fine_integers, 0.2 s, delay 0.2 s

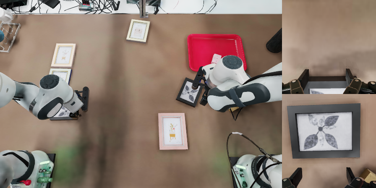R 368 -339 37, -1 0 -100, 91 -42 0, 89. L 293 351 14, -1 1 -100, -100 -6 1, 75. Camera 10 -22 973, 36 3 -93, 2 -100 -3
36793,-33919,3740,-26473,-16904,96,8860,29308,35135,1420,22848,-21530,-197,7457

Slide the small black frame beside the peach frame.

36824,-33900,3717,-26477,-16914,91,8900,28491,42844,1450,21534,-22750,-257,7430
